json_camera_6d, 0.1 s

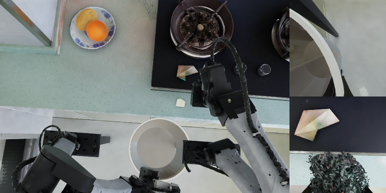R 198 -7 754, -1 -12 99, 100 7 2, 54. L 41 306 813, 40 9 91, -17 98 -2, 11. Camera 816, 0 -18 -98
{"right": {"position": [0.198, -0.007, 0.754], "rotation": [0.073, -0.990, -0.118, 0.997, 0.071, 0.020], "gripper": 0.054}, "left": {"position": [0.041, 0.306, 0.813], "rotation": [0.902, 0.148, -0.407, -0.171, 0.985, -0.021], "gripper": 0.011}}

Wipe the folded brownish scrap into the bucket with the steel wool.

{"right": {"position": [0.199, 0.003, 0.761], "rotation": [0.074, -0.991, -0.109, 0.997, 0.076, -0.017], "gripper": 0.049}, "left": {"position": [0.041, 0.306, 0.813], "rotation": [0.901, 0.148, -0.407, -0.171, 0.985, -0.021], "gripper": 0.000}}
